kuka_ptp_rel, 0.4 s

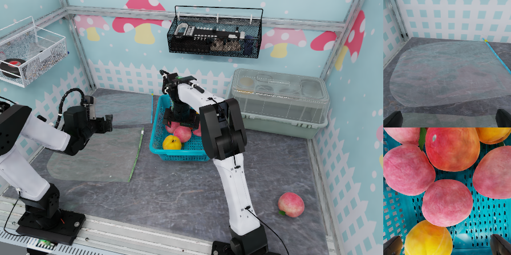R joints 36 129 116 -61 6 33, 418 -26 105, 27 8 -96, 5 -100 -6, 92. L joints -3 87 23 46 -11 -4, 395 317 119, 94 15 -31, 15 -99 -1, 94. Camera -242 -194 744, 71 14 -69, 19 -98 0

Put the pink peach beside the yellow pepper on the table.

R: PTP_REL {A1 -0.30, A2 2.98, A3 -2.26, A4 5.21, A5 0.04, A6 -0.34}
R: GRIP(93.8)
